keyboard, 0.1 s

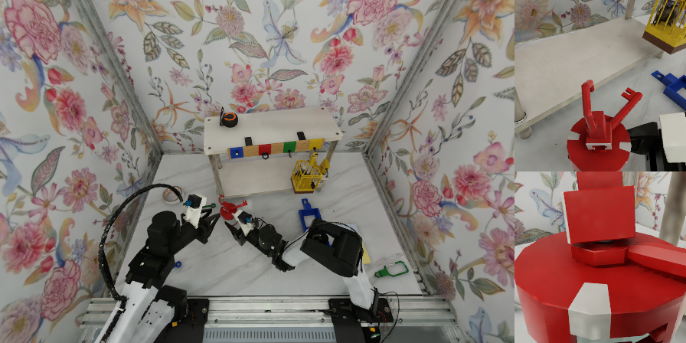R -102 757 393, -77 4 63, 63 -2 77, 51. L -151 642 351, 57 34 75, 82 -13 -56, 35. Camera 878, -1 77 64, 100 1 0

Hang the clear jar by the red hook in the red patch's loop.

R> x40
